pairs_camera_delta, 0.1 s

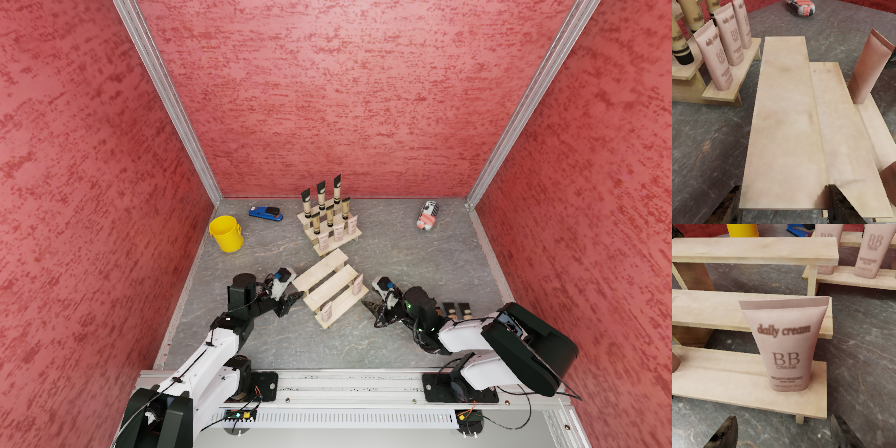R 109 231 863, -73 -20 65, 63 -57 53, 56. L -123 198 836, 68 -19 71, 65 59 -47, 51. Camera 894, 1 -63 -78

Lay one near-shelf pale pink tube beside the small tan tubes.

R: position x=-7 y=-17 z=-11 rotation rx=+6.4 ry=-4.5 rz=+2.4 grip=+1 | L: position x=+0 y=+0 z=+0 rotation rx=-0.1 ry=-0.1 rz=+0.0 grip=-8
